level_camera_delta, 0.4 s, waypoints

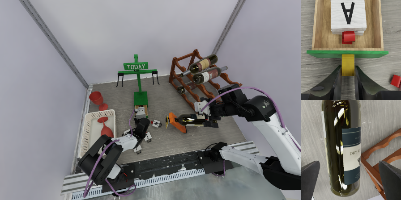R 278 561 263, -51 82 24, 2 -26 96, 87. L -69 790 334, -6 48 87, 100 0 7, 16. Camera 824, 0 84 54, 100 1 0

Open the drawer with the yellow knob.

R500500500500500500501 L498504489497499500484
